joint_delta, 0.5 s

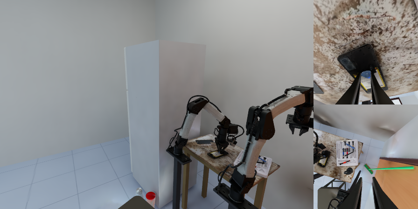R joints -19 100 125 -93 -15 -33, 347 -302 314, 42 13 -90, 29 -96 0, 23. L joints -27 107 69 -53 0 0, 289 84 25, -2 1 -100, -45 -89 0, 21. Camera -649 -558 648, 49 84 -24, 86 -51 0

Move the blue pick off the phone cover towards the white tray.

R500500500500500500501 L395540582474504467497
